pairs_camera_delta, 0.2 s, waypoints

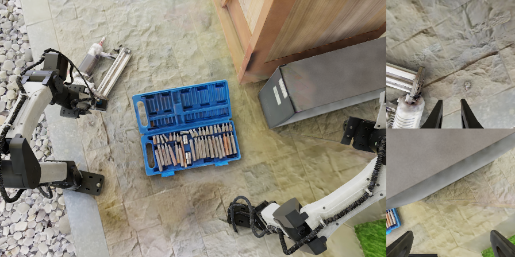R 426 1 824, 10 -29 95, 98 20 -5, 94. L -339 -65 1085, 29 23 93, -16 97 -19, 23. Camera 1136, 0 -21 -98

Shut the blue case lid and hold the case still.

R: position x=+0 y=+0 z=+0 rotation rx=+0.0 ry=+0.0 rz=+0.0 | L: position x=+28 y=-3 z=-2 rotation rx=-5.7 ry=+10.1 rz=+2.4 grip=-5
